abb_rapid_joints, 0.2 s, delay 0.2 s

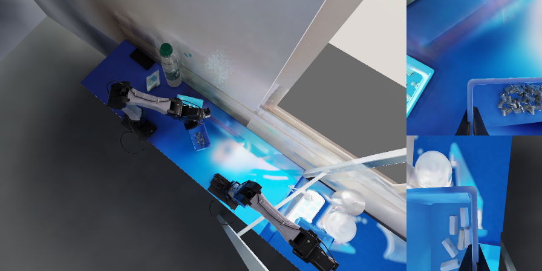R joints -97 94 107 -77 -10 -7, -12 -684 269, 14 -44 -89, -99 -6 -12, 3. L joints -60 84 56 -43 -2 -27, 166 39 84, 20 -26 -94, -56 -82 11, 3. Camera -108 -222 1348, 19 14 -97, 60 -80 0
T_ROB_R: MoveAbsJ [-97.3,94.5,107.3,-76.8,-10.5,-6.7], vmax, fine, tool0;
T_ROB_R: g_MoveTo 2.8;
T_ROB_L: MoveAbsJ [-60.3,83.9,56.4,-42.7,-1.6,-26.7], vmax, fine, tool0;
T_ROB_L: g_MoveTo 2.8;

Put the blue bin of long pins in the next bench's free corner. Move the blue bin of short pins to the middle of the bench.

T_ROB_R: MoveAbsJ [-104.8,99.7,85.0,-48.6,-12.0,-11.2], vmax, fine, tool0;
T_ROB_R: g_MoveTo 0.0;
T_ROB_L: MoveAbsJ [-60.8,93.8,59.0,-26.8,-6.7,-28.8], vmax, fine, tool0;
T_ROB_L: g_MoveTo 0.0;
